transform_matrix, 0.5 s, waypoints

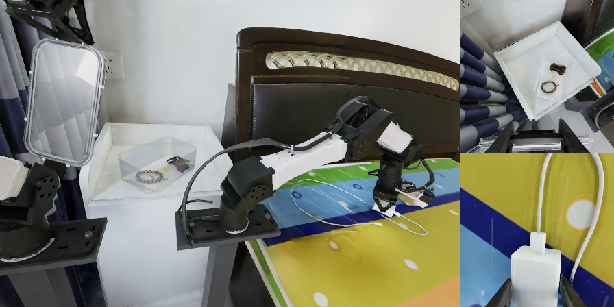R 72 -776 28, -7 -33 -94, -57 79 -23, 46. L 150 108 420, 59 -35 -72, -50 -87 2, 45. Camera -320 -37 440, 84 -30 -45, -27 -95 14
right matrix: -0.821 -0.565 -0.073 0.072 -0.516 0.792 -0.326 -0.776 0.242 -0.230 -0.943 0.028; gripper: 0.046
left matrix: 0.635 -0.495 0.593 0.150 -0.346 -0.869 -0.355 0.108 0.691 0.020 -0.723 0.420; gripper: 0.045

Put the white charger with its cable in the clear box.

right matrix: -0.820 -0.567 -0.079 0.071 -0.519 0.795 -0.314 -0.771 0.240 -0.217 -0.946 0.029; gripper: 0.028
left matrix: 0.611 -0.496 0.617 0.150 -0.346 -0.869 -0.355 0.109 0.712 0.003 -0.702 0.428; gripper: 0.027
